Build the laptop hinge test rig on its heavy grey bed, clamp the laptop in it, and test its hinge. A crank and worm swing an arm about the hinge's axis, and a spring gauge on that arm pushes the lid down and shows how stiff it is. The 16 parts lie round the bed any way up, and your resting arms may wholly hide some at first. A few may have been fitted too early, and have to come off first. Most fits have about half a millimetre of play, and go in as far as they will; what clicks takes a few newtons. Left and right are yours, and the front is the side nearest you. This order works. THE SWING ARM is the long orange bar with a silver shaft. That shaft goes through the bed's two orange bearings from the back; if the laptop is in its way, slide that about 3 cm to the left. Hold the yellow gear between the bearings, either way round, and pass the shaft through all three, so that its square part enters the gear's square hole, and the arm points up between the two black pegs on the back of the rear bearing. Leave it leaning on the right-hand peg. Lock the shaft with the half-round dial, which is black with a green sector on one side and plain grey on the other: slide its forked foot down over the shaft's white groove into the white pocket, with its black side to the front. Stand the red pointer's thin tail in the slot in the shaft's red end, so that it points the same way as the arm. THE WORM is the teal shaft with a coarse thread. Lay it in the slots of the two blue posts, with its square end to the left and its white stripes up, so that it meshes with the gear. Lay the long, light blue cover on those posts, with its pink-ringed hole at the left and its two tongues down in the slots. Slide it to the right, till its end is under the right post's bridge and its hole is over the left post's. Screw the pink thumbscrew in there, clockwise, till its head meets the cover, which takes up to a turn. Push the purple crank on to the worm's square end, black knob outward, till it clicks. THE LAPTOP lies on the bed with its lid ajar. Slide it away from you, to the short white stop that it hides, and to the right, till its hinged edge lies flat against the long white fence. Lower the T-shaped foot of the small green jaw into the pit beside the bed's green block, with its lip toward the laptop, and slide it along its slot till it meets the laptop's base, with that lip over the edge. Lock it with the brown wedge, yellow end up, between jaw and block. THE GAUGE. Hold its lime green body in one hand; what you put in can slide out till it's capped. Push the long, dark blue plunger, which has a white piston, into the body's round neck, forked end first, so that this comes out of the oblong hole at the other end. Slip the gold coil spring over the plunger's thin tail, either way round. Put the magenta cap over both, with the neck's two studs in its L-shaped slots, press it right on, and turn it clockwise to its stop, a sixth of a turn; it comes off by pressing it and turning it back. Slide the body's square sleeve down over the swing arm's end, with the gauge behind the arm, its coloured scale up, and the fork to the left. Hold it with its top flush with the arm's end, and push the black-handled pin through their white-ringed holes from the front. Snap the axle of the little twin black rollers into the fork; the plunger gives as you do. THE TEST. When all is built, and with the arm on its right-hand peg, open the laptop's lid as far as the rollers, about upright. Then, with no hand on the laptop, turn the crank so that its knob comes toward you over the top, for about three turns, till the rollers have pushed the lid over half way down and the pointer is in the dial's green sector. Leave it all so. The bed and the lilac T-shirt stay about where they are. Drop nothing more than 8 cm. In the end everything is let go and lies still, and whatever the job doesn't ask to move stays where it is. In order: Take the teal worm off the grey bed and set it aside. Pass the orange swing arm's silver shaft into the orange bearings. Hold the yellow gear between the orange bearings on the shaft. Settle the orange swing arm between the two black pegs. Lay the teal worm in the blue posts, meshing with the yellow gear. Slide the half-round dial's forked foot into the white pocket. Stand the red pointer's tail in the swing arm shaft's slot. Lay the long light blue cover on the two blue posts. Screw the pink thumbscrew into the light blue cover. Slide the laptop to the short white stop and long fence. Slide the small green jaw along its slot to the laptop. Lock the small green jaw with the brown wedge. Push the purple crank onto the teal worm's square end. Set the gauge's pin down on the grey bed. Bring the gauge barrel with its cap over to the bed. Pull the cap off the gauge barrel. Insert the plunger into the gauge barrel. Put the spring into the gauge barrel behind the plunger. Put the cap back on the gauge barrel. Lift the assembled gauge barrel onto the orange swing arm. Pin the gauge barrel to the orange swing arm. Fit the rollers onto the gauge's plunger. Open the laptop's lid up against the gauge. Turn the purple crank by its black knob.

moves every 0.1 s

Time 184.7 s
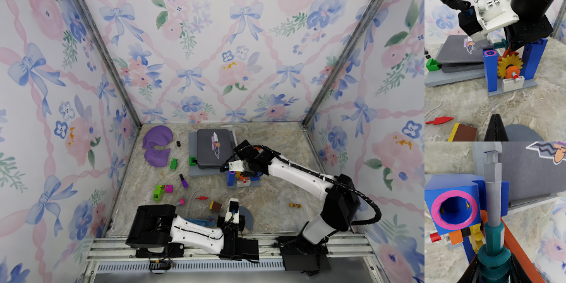C553 R542688362494587549491451586031 L524685315514525596599500485000

hold
R501500499
R501500498
hold
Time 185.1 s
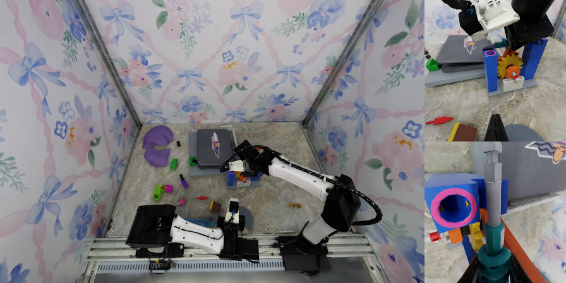C553 R542688362494587550491450586031 L524685315514525596599500485000

hold
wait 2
R499504500
R499506500
R500508500
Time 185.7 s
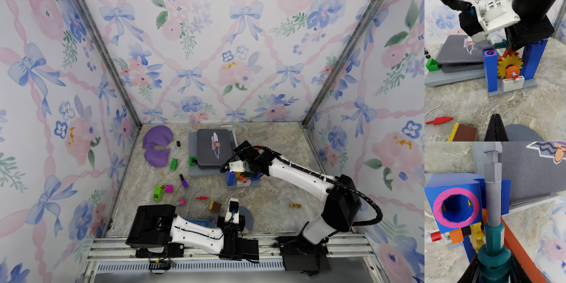C553 R543688361494587549491450586031 L524685315514525596599500485000

R499509501
R499510501
R499510501
R499511501
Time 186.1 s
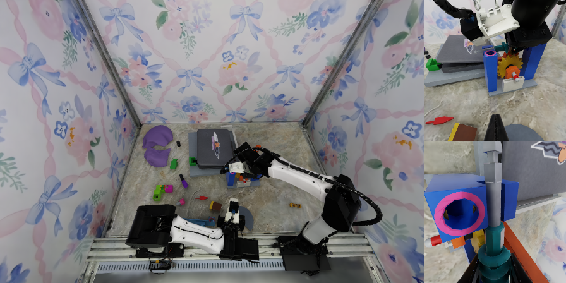C553 R542690361494586550491450586031 L524685315514525596599500485000

R500512501
R500513501
R500513501
R500511501
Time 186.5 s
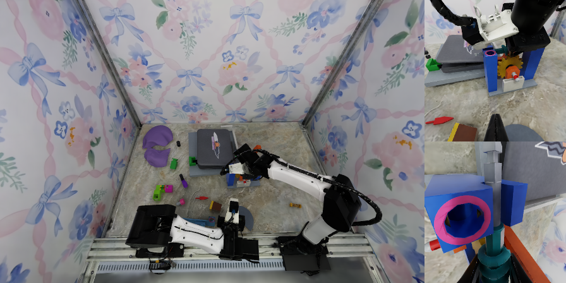C553 R542692361493586550491449586031 L524685315514525596599500485000

R500509501
R500507501
R500507501
R500507501
R500507501
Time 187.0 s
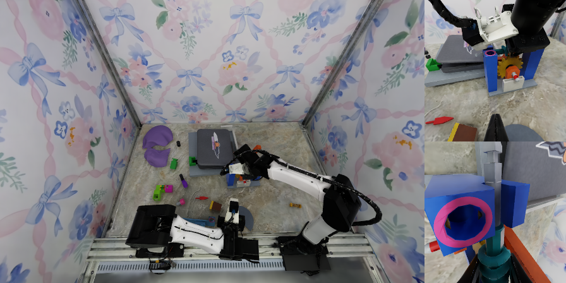C553 R542693361493586550491449586031 L524685315514525596599500485000

R500506501
R500505501
R500502501
R500502500
R500502500
R500502500
R500502500
R499502500
R500500500
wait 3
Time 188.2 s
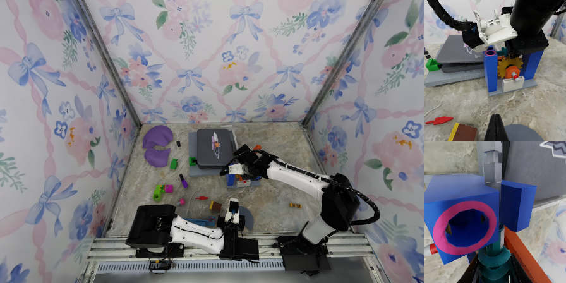C553 R542694361494587550491450586031 L524685315514525596599500485000

R499500500500500500514
R499500500500500500510
R500499500500500500507
R500494500
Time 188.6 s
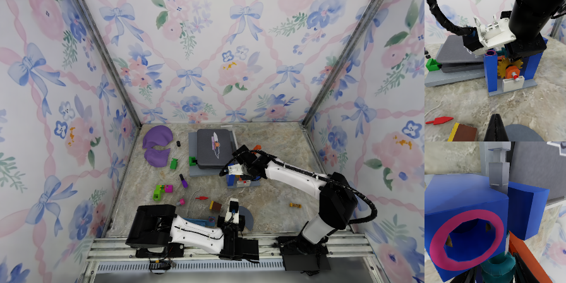C553 R542695361495587549490451587041 L524685315514525596599500485000

R500493500
R500493500
R500494500
R500494500
R500494500
R500494500
R500495500
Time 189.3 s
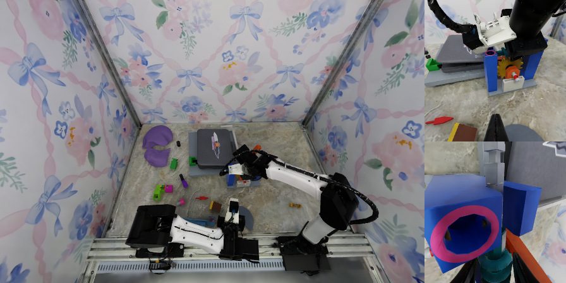C553 R542694362494587549491450586041 L524685315514525596599500485000

R500498500
hold
hold
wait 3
R501498497 L490502504494500503500
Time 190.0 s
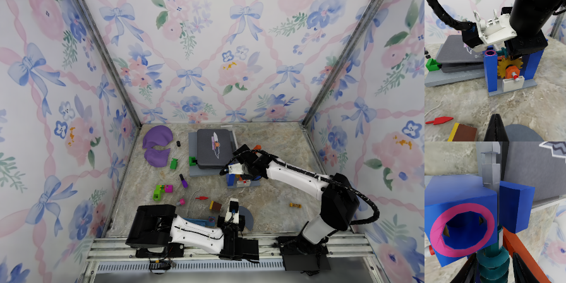C553 R542694362494587550491450586041 L524685315514526596599500485000

R502495495 L481504508488501506500
R502492494 L465505512479503510500
R501489493 L450506516473504514500
R500489494 L443506517470504513500
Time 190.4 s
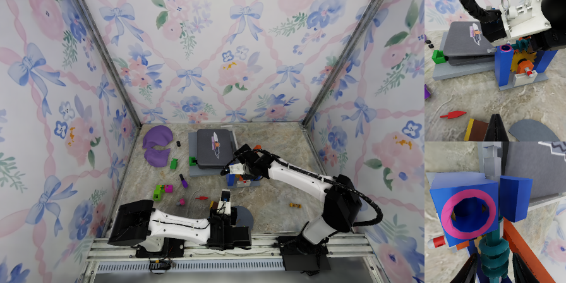C553 R543692360494587549491450586041 L514684320512543589599500487000

R499491494 L443509515469505511500
R499493493 L450512511473505509500
R499493492499499499500 L457513507477505506500
R499493491 L471513501483506505500
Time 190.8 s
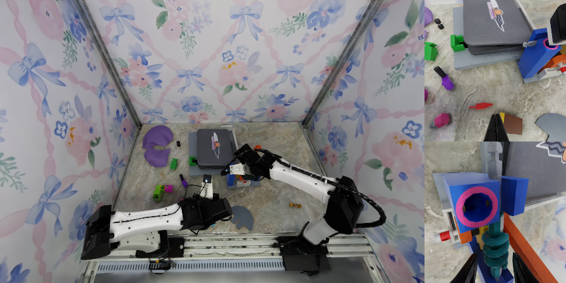C553 R543689359494587549491451587041 L498683327508563577600499490000

R499493491499498499500 L479512499487505503500
R498494489498497500539 L490510495491505503500
R498495488497496500539 L495508495494505502500
R496496484495493500521 L498506495496504502500
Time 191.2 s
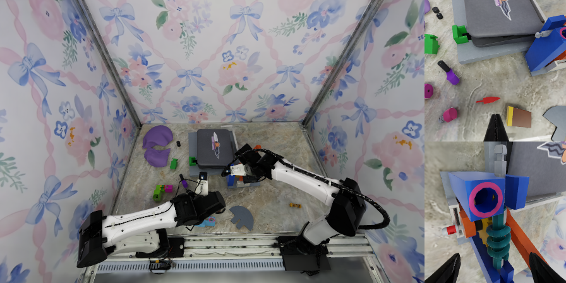C553 R543688356494588548489452587079 L494685327509569572599500488000

R494497480493491500500 L498505496498503501500
R489499463485482502500 L498504497
R485501448478475503500 L498503497
R481508432472467505500 L499502498
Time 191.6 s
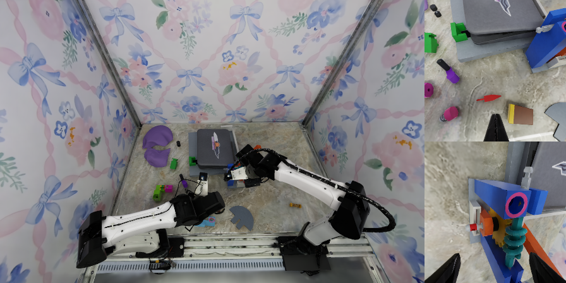C553 R541686347486593535478463590079 L494686326509570571599501486000

R478514421468462508500
R479528418467461509500
R482541417466462510500
R485550422468466510500
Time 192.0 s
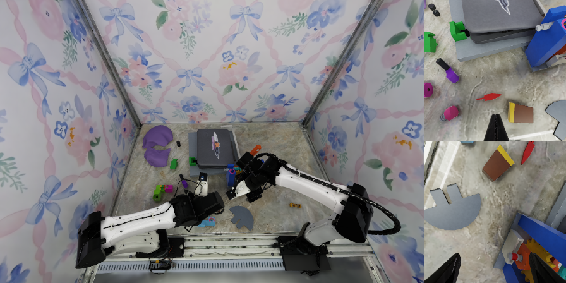C553 R537693327473596501450486586079 L494686326509571570599501485000

R485551429471469512500
R484545442476475512500
R486541451479479511500
R489530462483484509500
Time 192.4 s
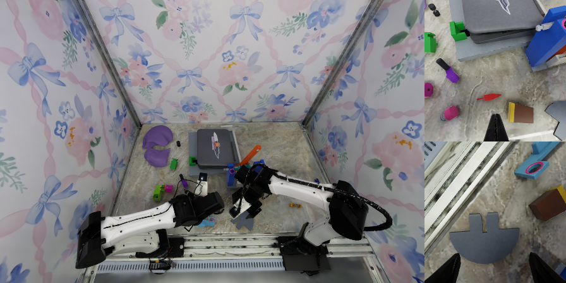C553 R535706312469591474433498574079 L494686326509571570599501485000

R492523470486487507500
R495515478490491505500
R497511482492494503500
R500509484493496501500
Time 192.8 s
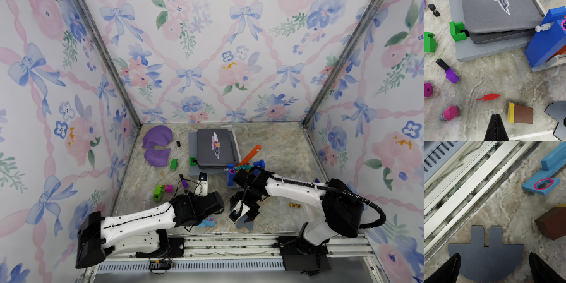C553 R533709309466588468429498570079 L494686326510570570599501485000

R501509485493496500500
R503509485493496499500
R504509485493497499500
R504508487494497499500
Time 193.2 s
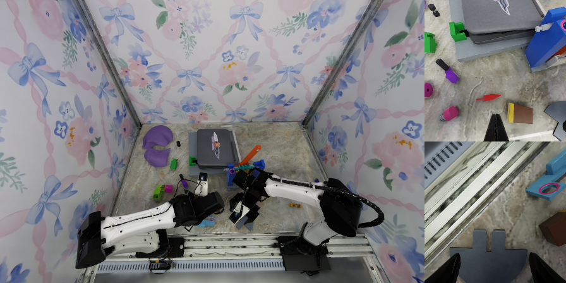C553 R533710307466587465427500569079 L494686326510570570599501485000

R502505492496498499500
R500502496
hold
hold
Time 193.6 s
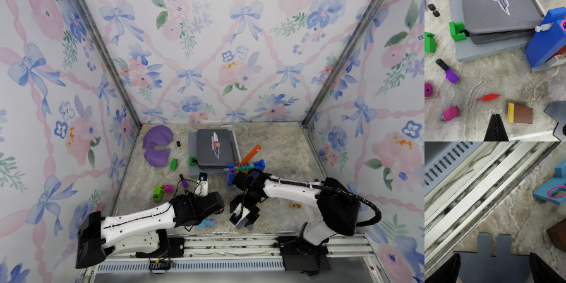C553 R533711305467586462426502568079 L494686326510570570599501485000

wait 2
R500505500500501500500
R500510499500502500500
R499517498500503500500
R497520498500504500500
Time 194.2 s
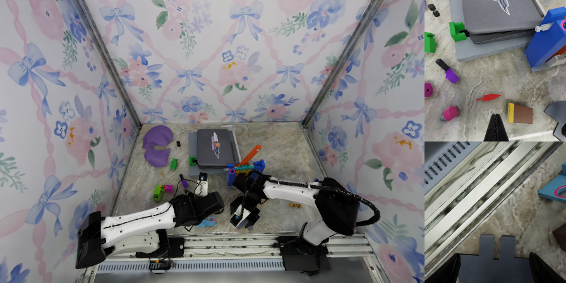C553 R534714304468586461427503568079 L494686326510570570599501485000

R495519499500504500500
R494513502501504501500
R494511503501504501500
R494510503501504501500
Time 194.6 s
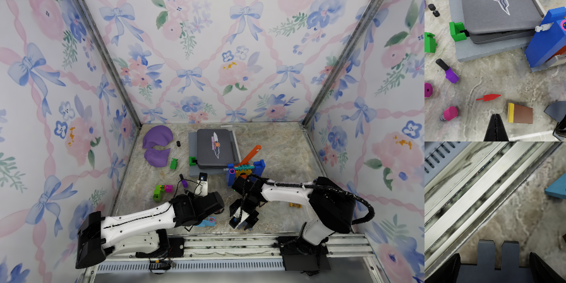C553 R533718303467586462428503569079 L494686326510570570599501485000

R496511502501504501500
R496511501501504501500
R497508502501503501500
R496507502501503501500
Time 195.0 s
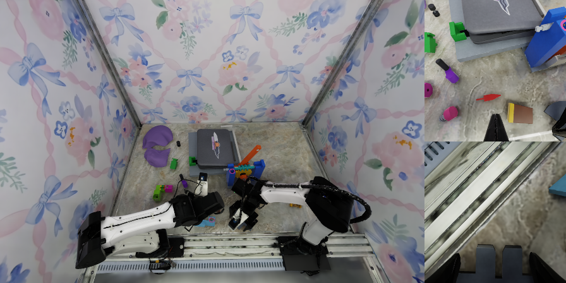C553 R533721303466586462429503570079 L494686326510570570599501485000

R496507502501503500500
R497506501500503500500
R498504502
R499503503
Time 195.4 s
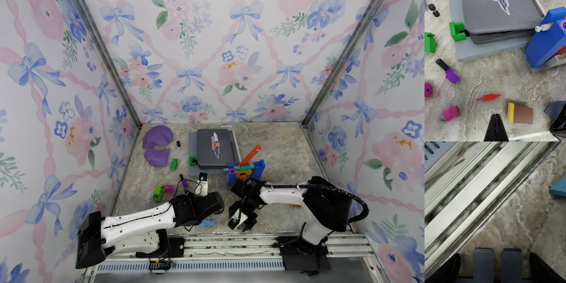C553 R532722303466586463429502570079 L494686326510570570599501485000

R499502502
R499502502
R499502502
R500502502
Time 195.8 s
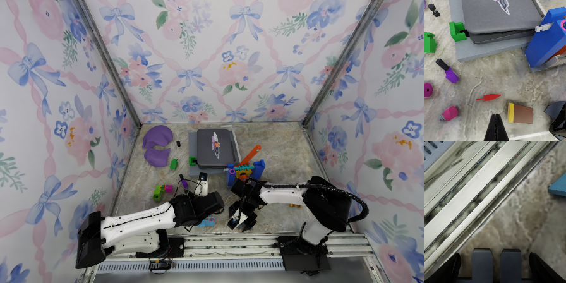C553 R532722303465586463430502571079 L494686326510570570599501485000

R500501502
hold
hold
hold
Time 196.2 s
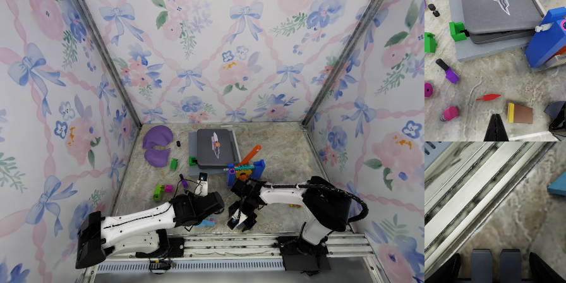C553 R532723303465586463430502572079 L494686326510570570599501485000

R500501501
R500502500
R500503500
R500504500
R501504501
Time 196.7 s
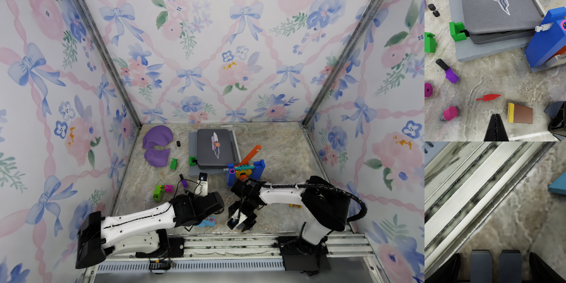C553 R532723303465586463430502572079 L494686326510570570599501485000

R501505500
R500500500
R500500500
hold
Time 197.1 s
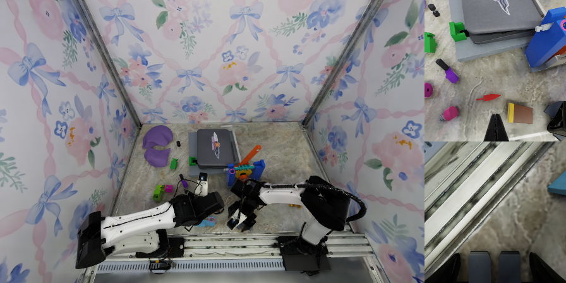C553 R531724303464586463430502572079 L494686326510570570599501485000

hold
R501500500500500500464
R501500500500500500464
R501500500500500500480
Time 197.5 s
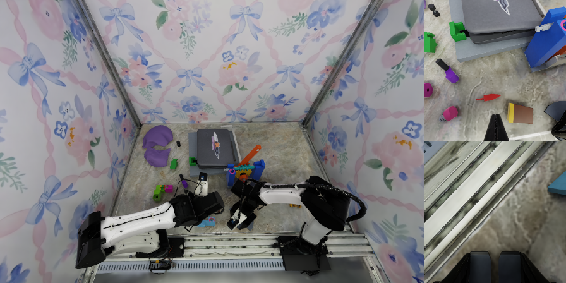C553 R531724303464586463430502572055 L494686326510570570599501485000

R501500500500500500489
R501500500500500500489
R501500500500500500489
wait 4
R502492498499500499490
R503483497
R501470504498513496490
R496457513497526494490
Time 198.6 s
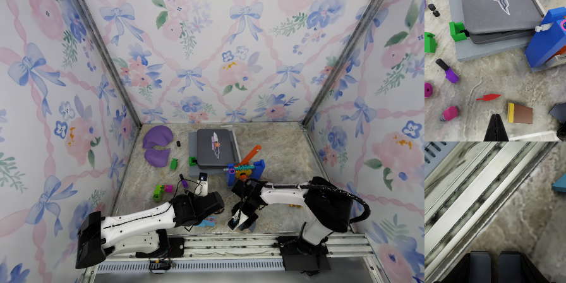C553 R533720302465586463434506575055 L494686326510570570599501485000

R490453522496539493490 L497496491499507505540
R490458526495547492490 L494493482499514510540
R494465525492552491490 L497486472501526515527
R495468526491555491490 L502481466503535519500
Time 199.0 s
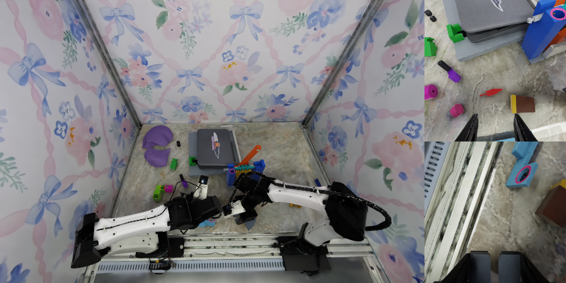C553 R530710307459587473470515594055 L493684321515571569596508472040

R493467528489556491490 L513479469508541524500
R492466530489557491490 L520479473512543528500
R492468529487556490490 L528482479517543531500
R495471527486556488490 L534483483520542531500
